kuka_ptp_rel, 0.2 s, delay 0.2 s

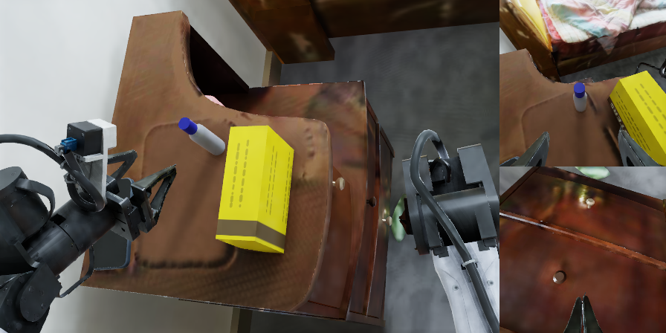R joints 14 189 93 26 -34 97, 363 -40 124, 16 61 -77, -95 -12 -29, 0. L joints 9 59 32 -13 23 17, 313 207 640, 77 -28 -58, -34 -94 1, 64. Camera 148 -200 1196, 26 41 -87, 12 -91 -39

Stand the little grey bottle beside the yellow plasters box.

L: PTP_REL {A1 -0.30, A2 -0.16, A3 -0.01, A4 0.08, A5 -0.48, A6 -0.50}
L: GRIP(64.5)
